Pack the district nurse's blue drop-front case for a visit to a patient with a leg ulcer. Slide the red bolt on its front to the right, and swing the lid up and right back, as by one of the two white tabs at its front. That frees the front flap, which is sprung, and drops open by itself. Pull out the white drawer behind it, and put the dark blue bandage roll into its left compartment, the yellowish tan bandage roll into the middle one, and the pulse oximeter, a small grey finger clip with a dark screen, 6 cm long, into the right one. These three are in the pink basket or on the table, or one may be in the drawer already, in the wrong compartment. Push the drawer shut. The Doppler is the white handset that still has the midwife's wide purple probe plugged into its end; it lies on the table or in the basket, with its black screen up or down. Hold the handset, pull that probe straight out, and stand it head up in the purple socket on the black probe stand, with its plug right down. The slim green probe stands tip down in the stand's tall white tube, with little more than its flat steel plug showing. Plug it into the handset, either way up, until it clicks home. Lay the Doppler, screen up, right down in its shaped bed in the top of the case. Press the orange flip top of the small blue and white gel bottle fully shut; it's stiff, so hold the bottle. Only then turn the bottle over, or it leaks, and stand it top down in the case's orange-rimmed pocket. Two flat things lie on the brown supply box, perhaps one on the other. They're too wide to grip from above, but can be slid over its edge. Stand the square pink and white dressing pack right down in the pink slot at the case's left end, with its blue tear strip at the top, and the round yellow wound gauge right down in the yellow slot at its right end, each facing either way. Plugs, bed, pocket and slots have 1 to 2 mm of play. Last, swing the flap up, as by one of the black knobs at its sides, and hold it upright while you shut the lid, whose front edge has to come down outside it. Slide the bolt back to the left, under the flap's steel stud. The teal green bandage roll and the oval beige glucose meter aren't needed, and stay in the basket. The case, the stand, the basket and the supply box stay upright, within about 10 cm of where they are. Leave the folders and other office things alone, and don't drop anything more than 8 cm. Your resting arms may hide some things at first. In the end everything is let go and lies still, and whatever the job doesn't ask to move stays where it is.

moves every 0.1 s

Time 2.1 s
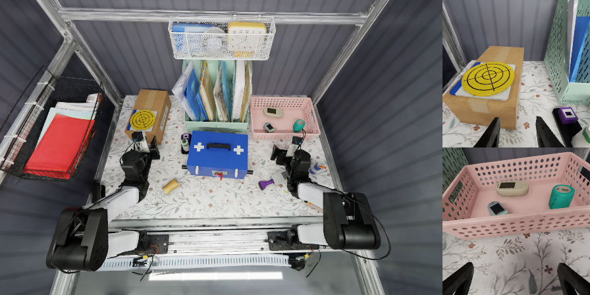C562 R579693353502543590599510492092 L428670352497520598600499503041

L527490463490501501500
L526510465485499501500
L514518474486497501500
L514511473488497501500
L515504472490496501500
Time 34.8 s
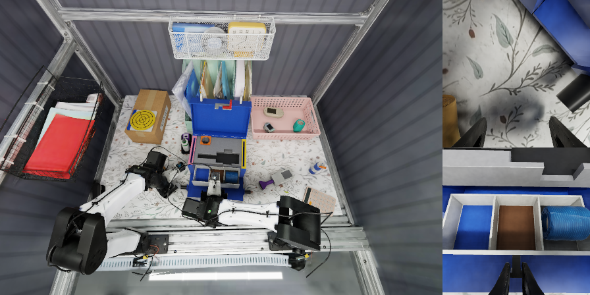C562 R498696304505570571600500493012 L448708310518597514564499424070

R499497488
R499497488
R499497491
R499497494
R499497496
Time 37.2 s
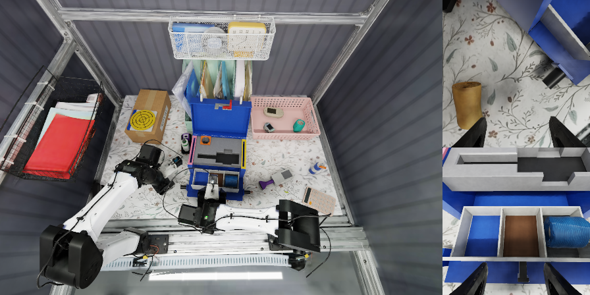C562 R496692302504566575600502493061 L446694311519597517566500424070

R512488485494500497500 L468487497497498501500
R510479485494500499500 L474494508
R511476484494501499500 L481498520498502500500
R513475482494501497500 L481500532
R513481484494501497500 L484501529
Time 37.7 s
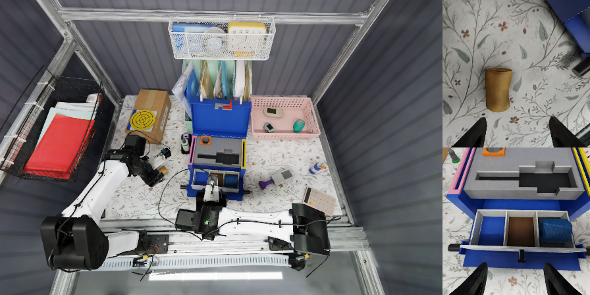C562 R495680298501566575600503495061 L435692318517598513569498428070

R516479483494501496500 L489507521
R518476481494501496500 L493513516502503500500
R517468479494501496500 L493518517
R516475482494502497500 L494515516
R519475483493502495500 L496517512
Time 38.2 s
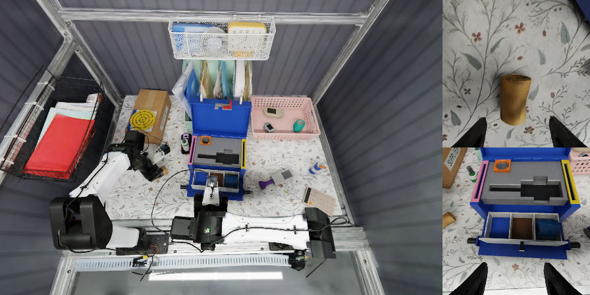C562 R495667292499566575600505497061 L433697324517598512568497427070

R521476483493502494500 L498518508503501499500
R520470481493501494500 L499523504
R519480483493501494500 L499521500
R525481491492500492500 L499522500
R530481497490498491500 L500522501
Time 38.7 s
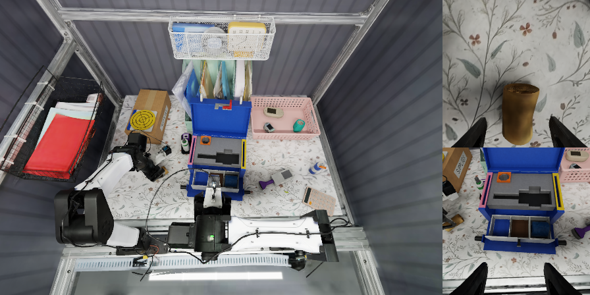C562 R497653289498567575600504498061 L433703326517598514568498427070

R532474501489497492500 L500525500
R537477509488495493500 L500520498
R540486517487493491500 L500512499
R541495521485491489500 L500506499
R527505511486491490500 L499505498
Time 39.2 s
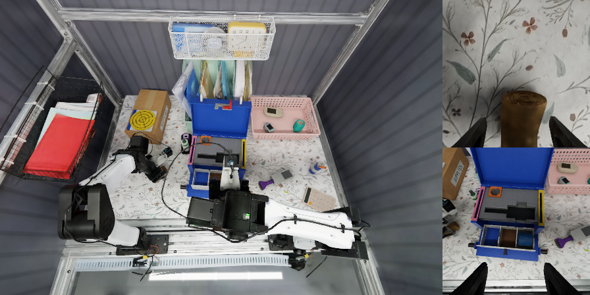C562 R510639297498570572600502501061 L433708326517597514568499427070

R522513511486489491500 L499505496
R520518514486488492500 L500504496
R524518522485488493500 L500504496
R517514515487490496500 L500503496
R512514514487487498500 L499502498
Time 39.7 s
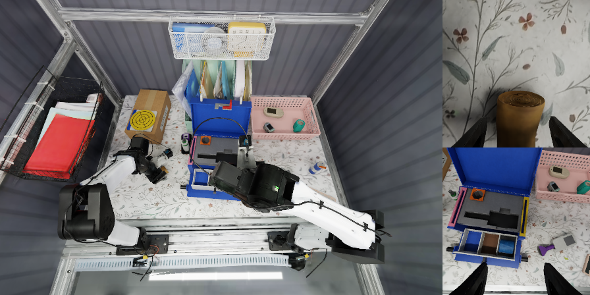C562 R521638308500574567600495507061 L433709325518597514568498426070

R511518515486486497500
R517520523485486497500
R511517516487487499500
R508516515487485501500
R508516516487484501500
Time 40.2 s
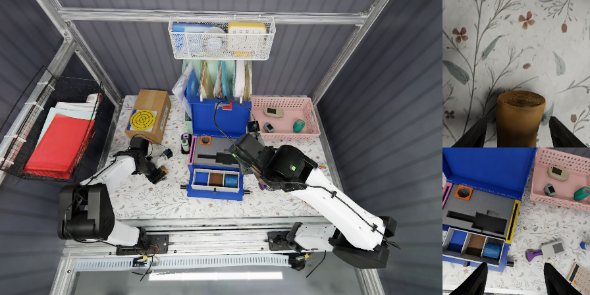C562 R531640319500580561598490514061 L433709325518597514567498426070

R513516523487485502500
R506515516488486503500
R503514517488484503500
R503514521488484504500
R508513528488484504500
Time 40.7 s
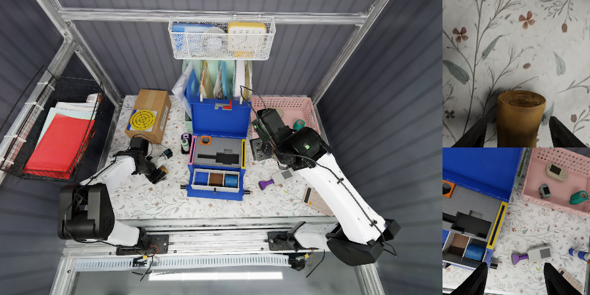C562 R542642329499585553597487522061 L433709325518597514567498426070

R503512522490486505500
R500511521491485506500
R502511523491485506500
R507512530490485506500
R504513523491487506500
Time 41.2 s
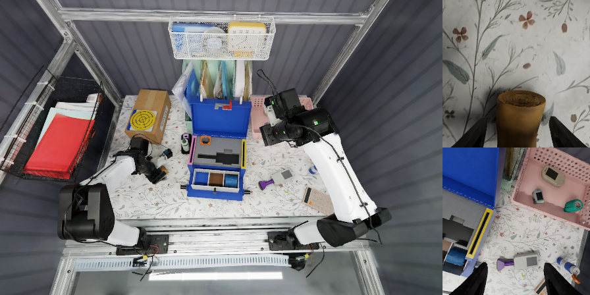C562 R550643340498588548595487529061 L433709325518597514567498426070

R502516521490486506500
R503518521490486506500
R507517528490486507500
R505518522491488507500
R502521521491488507500
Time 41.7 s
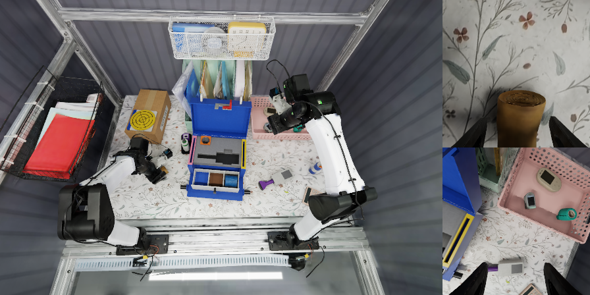C562 R559647353497591541591486538061 L433709325518597514567498426070

R501523521491488507500
R503525528491488508500
R502525523491490508500
R501529521491491508500
R498531521492491509500
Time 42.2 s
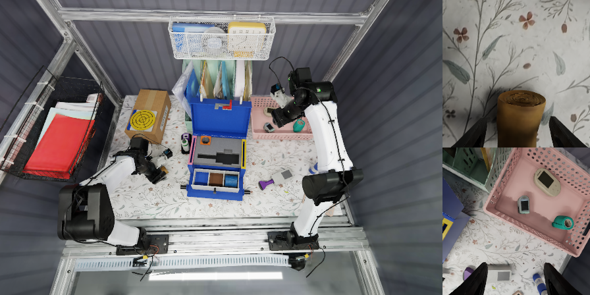C562 R565653364496593535588486546061 L433709325518597514567498426070

R499533526493491509500
R497530521493493509500
R496535519494494509500
R493538518494494510500
R492542523495494510500
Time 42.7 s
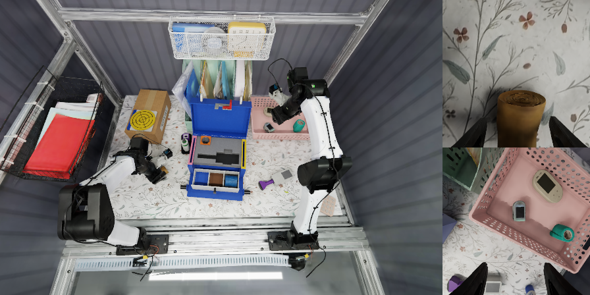C562 R568662373496595531585487550061 L433709325518597514567498426070

R492539521495495510500
R492542521496496510500
R491540521498496511500
R491541522499497511500
R491541518497497511500
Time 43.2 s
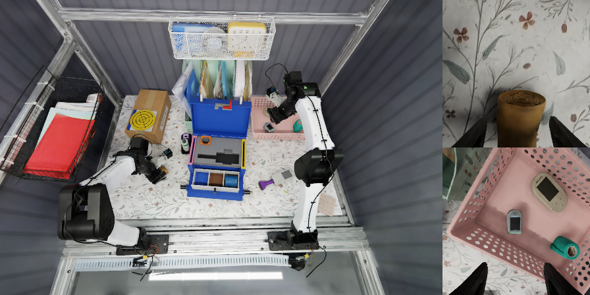C562 R569674381496595531585487552061 L433709325518597514567498426070

R491544515496497510500
R490540512496497511500
R491535511497497511500
R491533509497497511500
R491532507496497510500
